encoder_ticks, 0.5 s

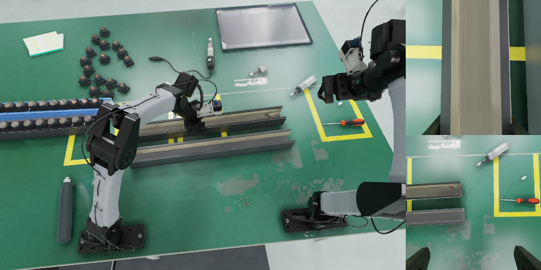R joints -12 77 97 -84 -6 -11, 273 -363 305, 45 1 -89, 0 -100 -1, 91. L joints -33 125 94 -39 22 51, 376 1 47, 6 -48 -88, -100 -5 -5, 57. Camera -125 35 837, 50 -3 -87, -9 -100 -2
1907,2923,3150,1095,1982,1924,91,1670,3472,3116,1604,2295,2628,57

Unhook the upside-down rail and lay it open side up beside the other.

1904,2921,3160,1083,1983,1919,92,1667,3482,3102,1596,2320,2622,17
